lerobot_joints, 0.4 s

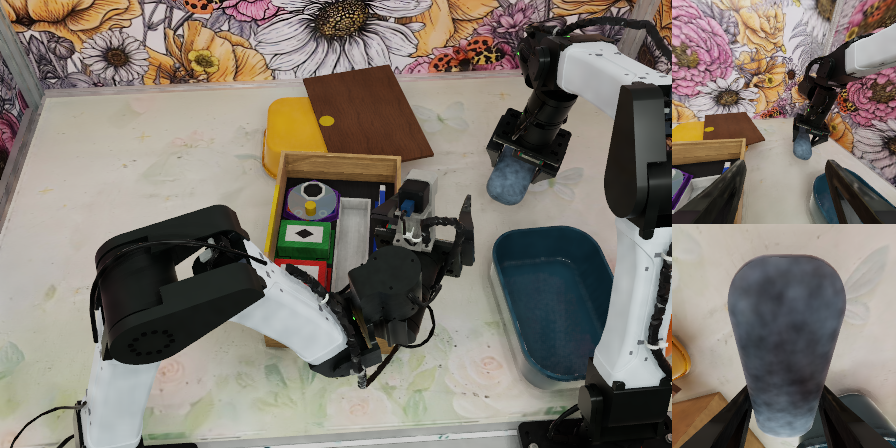R joints 1 117 94 -59 -3 32, 424 -286 81, 14 5 -99, -50 -86 -11, 63. L joints -73 112 51 69 -49 -4, 259 -112 211, 91 -40 8, -41 -90 17, 77. Camera -240 47 813, 61 -4 -79, -6 -100 0
{"right_j1.pos": 1.3, "right_j2.pos": 116.9, "right_j3.pos": 94.1, "right_j4.pos": -58.8, "right_j5.pos": -2.9, "right_j6.pos": 32.1, "right_grip.pos": 69, "left_j1.pos": -73.3, "left_j2.pos": 112.4, "left_j3.pos": 51.2, "left_j4.pos": 68.7, "left_j5.pos": -49.2, "left_j6.pos": -4.1, "left_grip.pos": 84}

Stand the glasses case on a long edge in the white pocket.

{"right_j1.pos": 4.2, "right_j2.pos": 109.9, "right_j3.pos": 87.8, "right_j4.pos": -46.6, "right_j5.pos": -7.4, "right_j6.pos": 14.9, "right_grip.pos": 25, "left_j1.pos": -73.3, "left_j2.pos": 112.4, "left_j3.pos": 51.2, "left_j4.pos": 68.7, "left_j5.pos": -49.2, "left_j6.pos": -4.1, "left_grip.pos": 84}
